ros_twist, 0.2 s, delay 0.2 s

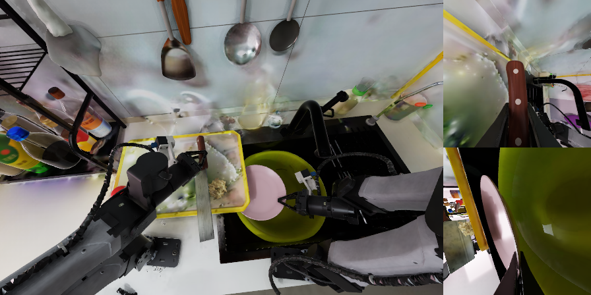R 170 -184 -23, 16 80 -58, -13 -56 -82, 5. L 263 84 110, 76 -47 -45, 17 -52 84, 27. Camera 66 -9 551, 46 7 -88, 7 -100 -4

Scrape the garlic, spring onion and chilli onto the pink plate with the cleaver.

right_twist: {linear: {x: 0.007, y: -0.001, z: 0.001}, angular: {x: -0.01, y: -0.03, z: 0.01}}
right_gripper: {position: 0.000}
left_twist: {linear: {x: 0.006, y: -0.014, z: -0.012}, angular: {x: 0.00, y: -0.02, z: -0.06}}
left_gripper: {position: 0.003}
